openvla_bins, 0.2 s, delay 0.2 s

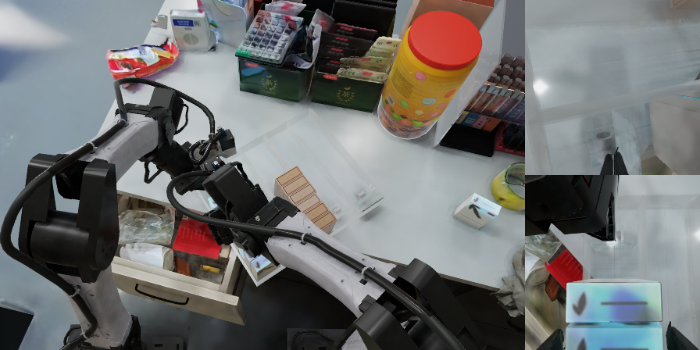R -59 70 821, -27 -4 96, 84 -49 22, 72. L -116 22 890, 45 45 77, 40 67 -62, 0. Camera 860, 0 -42 -91

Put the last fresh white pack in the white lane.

149 130 123 125 133 128 203 128 128 128 128 128 128 0
